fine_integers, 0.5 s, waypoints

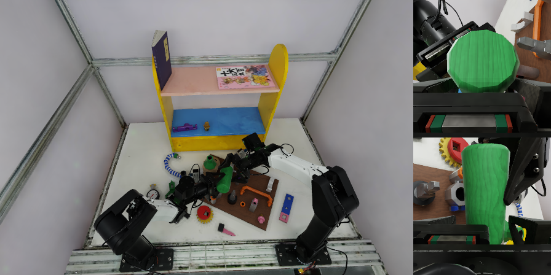R 302 -29 130, 0 73 -68, 40 62 67, 84. L 263 -4 146, 47 -87 -14, -31 -1 -95, 55. Camera -118 62 877, 65 -1 -76, -3 -100 -2
30233,-2852,12961,-5528,-26817,-11707,8408,26282,-425,14595,-8603,21054,-19660,5522

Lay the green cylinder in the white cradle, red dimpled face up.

30839,-2671,13361,-5368,-27053,-11704,4434,26233,-523,14660,-8669,20982,-19710,4212
